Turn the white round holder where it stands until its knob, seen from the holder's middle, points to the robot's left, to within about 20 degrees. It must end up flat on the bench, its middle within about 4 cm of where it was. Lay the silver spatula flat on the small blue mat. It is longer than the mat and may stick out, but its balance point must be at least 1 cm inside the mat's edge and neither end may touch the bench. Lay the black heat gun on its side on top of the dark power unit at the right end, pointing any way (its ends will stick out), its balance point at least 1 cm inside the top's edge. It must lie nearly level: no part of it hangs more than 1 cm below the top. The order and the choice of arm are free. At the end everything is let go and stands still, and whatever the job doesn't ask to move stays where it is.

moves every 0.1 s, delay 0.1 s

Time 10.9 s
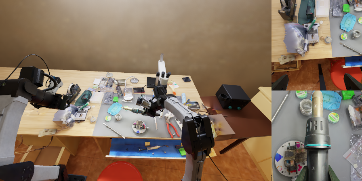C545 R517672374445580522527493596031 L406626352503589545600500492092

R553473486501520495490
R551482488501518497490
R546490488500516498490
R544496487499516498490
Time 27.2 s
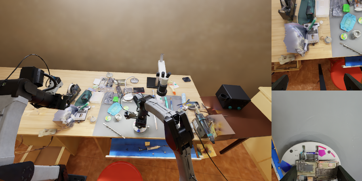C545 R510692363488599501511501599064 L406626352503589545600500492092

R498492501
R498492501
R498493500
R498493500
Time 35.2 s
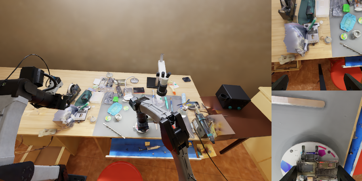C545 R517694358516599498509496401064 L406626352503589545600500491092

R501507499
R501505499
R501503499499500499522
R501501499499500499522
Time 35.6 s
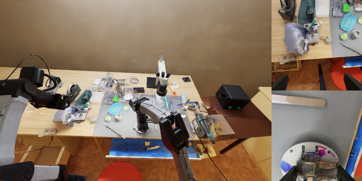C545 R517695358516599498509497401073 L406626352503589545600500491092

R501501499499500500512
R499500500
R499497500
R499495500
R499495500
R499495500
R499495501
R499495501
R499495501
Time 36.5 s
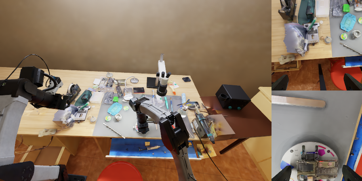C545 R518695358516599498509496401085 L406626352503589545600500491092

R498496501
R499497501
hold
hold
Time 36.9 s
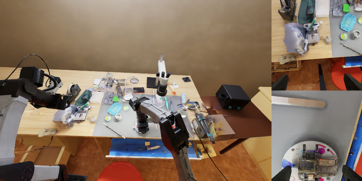C545 R517694358516599498509497401085 L406626352503589545600500491092

hold
hold
R502499500 L505502503502506500500
R505498500 L510504506503512501500
R504498500 L517512505502520500500
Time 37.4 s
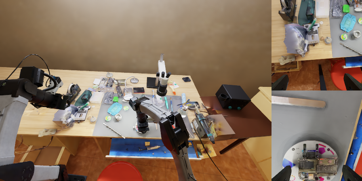C545 R517694358516599498509497401085 L406626353504589546599501489092

R502498499 L523517502501524500500
R506495498499499500500 L527520500501527500500
R510491498498498500500 L529519500502528499500
R519485500499497500500 L528518499502529499500
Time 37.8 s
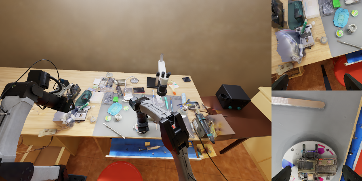C545 R519694357517598496510494401085 L412633355514589543594502466092

R524480504500496501500 L528518499502529499500
R532474506502498502500 L528518500503529499500
R537473506503501502500 L528519500503529499500
R529481502 L521513499502521499500
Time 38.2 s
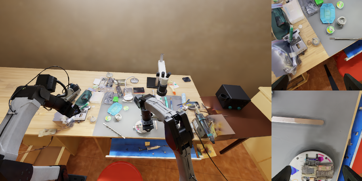C545 R527688360515599497509496401085 L419640355525588539582502443092

R516490498 L522515499501522498491
R507497495 L523519501501523498491
R504499493 L526526502500526498486
R503499494 L527528501499528498490
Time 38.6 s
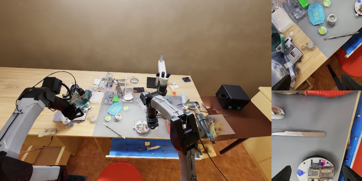C545 R531686361515599498507497400085 L425645355533588534568503427079

R503499494 L528527500499529498485
R502497496 L528526500500529498489
R501497498 L528525500500529498485
R501498499 L527525500500528498490
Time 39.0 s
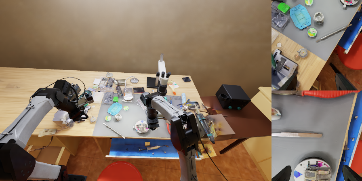C545 R532686360515599497508496400085 L431652356539589524549502413062

R501499500 L527525500500528497485
L527525499500528497489
L527524498500528497485
L526523498500528497490
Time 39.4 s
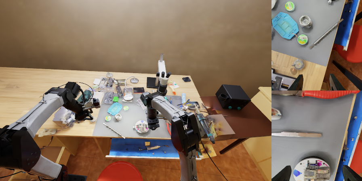C545 R532685359515599497509496400085 L440661356544589510520501402039

L526522499500528497493
L526520501501528496500
L526518503502528496500
L526514506503528495500
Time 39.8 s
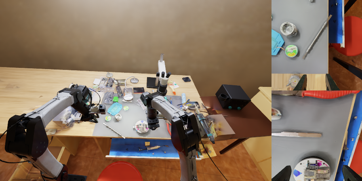C545 R532685359515599497509496400085 L446670356545589495493498400032

L527516506503528495500
L526518506503528495500
L525520505502526496500
L522518505502523496500
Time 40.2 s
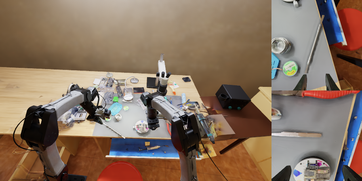C545 R532685359515599497509496400085 L454678357543589484466499406032

L519515505502519496500
L513509504502513496500
L511508503501510496500
L510507503500507497500
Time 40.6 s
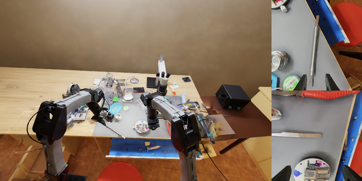C545 R532685360515599497509496400085 L457683357541588478453500412032

L511508503499506497500
L511507503499505497500
L510507503499505497500
L510506503500505497500
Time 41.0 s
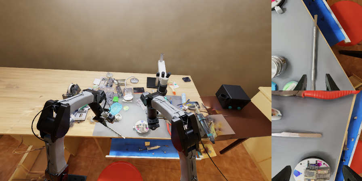C545 R532685360515599498509496400085 L459686357540588474448499414032

L510506503499504498500
L509504503499504498500
L507502504500503497500
L505501502500502497500
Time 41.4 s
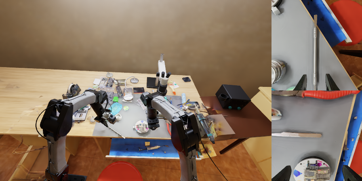C545 R532685360515599498509496400085 L460688358539588473446498416032

L505500502
L505500502
L505500502
L505499502
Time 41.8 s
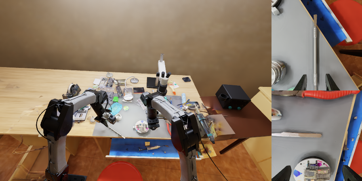C545 R532685360515599498509496400085 L460688358540588472445498416032

L504499501
L503499500
hold
hold
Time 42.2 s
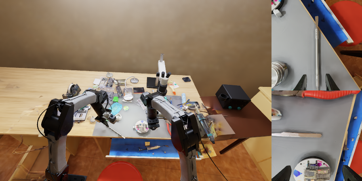C545 R532685360515599498509496400085 L461688358541587472445499417032

hold
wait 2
L504507496
L509514493
L511521487
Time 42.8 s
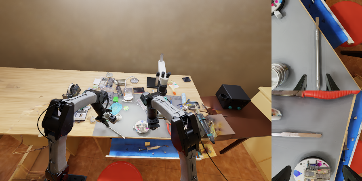C545 R532685360515599498509496400085 L463689359542587474443503418032

L508526481496499502500
L504523483495498503500
L501519486495497503500
L498517489495497502500
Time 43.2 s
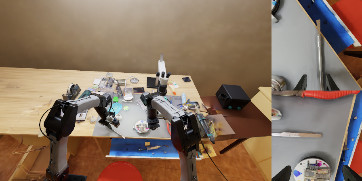C545 R532685360515599498509496400085 L467694356541587474442503419032

L496516490496497502500
L495516491496497502500
L495515491496497502500
L495512491496498502500
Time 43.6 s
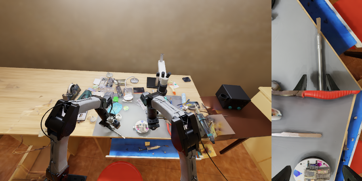C545 R532685360515599498509496400085 L467697356542587474443503418032

L495510491496498502500
L495508491496498502494
L496507492496498502494
L496507492496498502488
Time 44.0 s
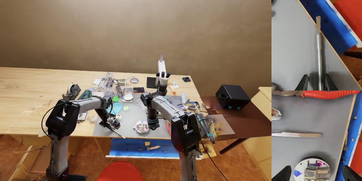C545 R532685360515599498509496400085 L467698356541587473443502418027

L496507492496498502488
L496506493497498502488
L496505494498498502491
L495505495498499502493
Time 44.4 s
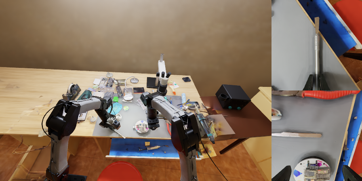C545 R532685360515599498509496400085 L467698355542586472444501417010

L494505495498499503494
L494505495498499503495
L495505495499499503495
L494497496499499503504
L493489496498499503500
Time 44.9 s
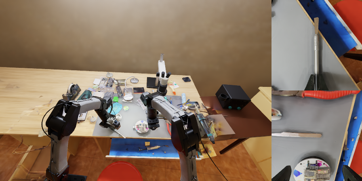C545 R532685360515599498509496400085 L467698355543586473444501417009

L487480502
L484470511
L489472519506501499500
L494478522510501498500
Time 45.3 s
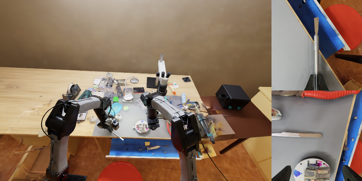C545 R532685360515599498509496400085 L463695352539585466445492417010

L498483516509502498500
L499484513508502498500
L500484513508502498500
L500484513508501498500
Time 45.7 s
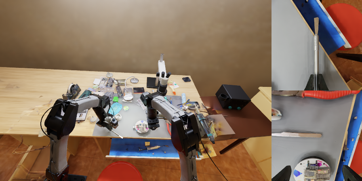C545 R532685360515599498509496400085 L463695353540586467445493417010

L499485512507501499500
L499487509505500499500
L499492505
L500498501
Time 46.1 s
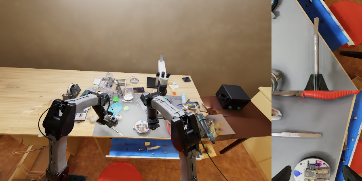C545 R532685360515599498509496400085 L463691356541587472444499417010

hold
hold
L499488505498492501500
L498476511496484501500
L498473524499478500500
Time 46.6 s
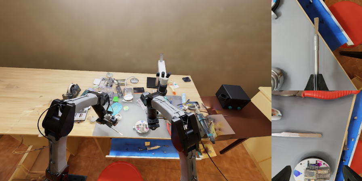C545 R532685360515599498509496400085 L462689356541587472446498416010

L499477533501475499500
L500487534500474498500
L500495533498474498500
L500499529496476498500
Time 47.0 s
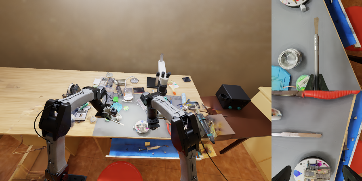C545 R532685360515599498509496400085 L461682368546588487469502405010

L500503526495478497500
L500507524495480497500
L500511522494480498500
L500513521493481498500
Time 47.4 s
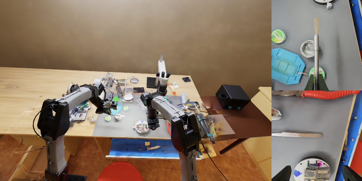C545 R532685360515599498509496400085 L460680376549587497486504401010

L500514521492481498500
L498514523492479499500
L497514525493478499500
L495513528494476500500
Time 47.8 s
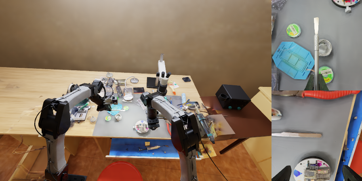C545 R532685360515599498509496400085 L460679385550586506506504400010

L494513530494474501500
L495516534495473500500
L497519537496472500500
L502531531495474500500
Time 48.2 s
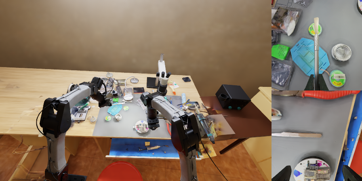C545 R532685360515599498509496400085 L459677396548585521529506405010

L506540523494478500500
L507541512493483500500
L507543500491489501500
L508544491490493501500
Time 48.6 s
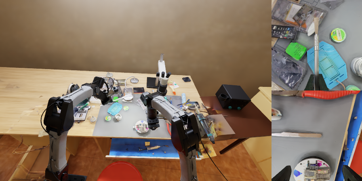C545 R532685360515599498509496400085 L459681404545584531547508412010

L508546487489496502500
L507546486489497502500
L506543487490498502500
L505538488491499502500
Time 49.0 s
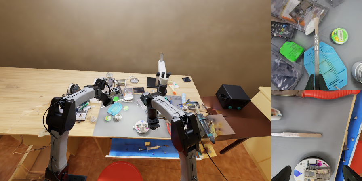C545 R532685360515599498509496400085 L461685403544585530549505413010

L504537489492499502500
L504537489493499501500
L503539488492499502500
L503540486491499502500
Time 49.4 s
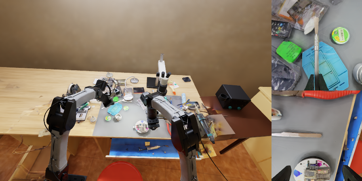C545 R532685360515599498509496400085 L461687403544585530549505413010

L503537487491499502500
L503534488492499502500
L503532489493499501500
L503531489493499501500
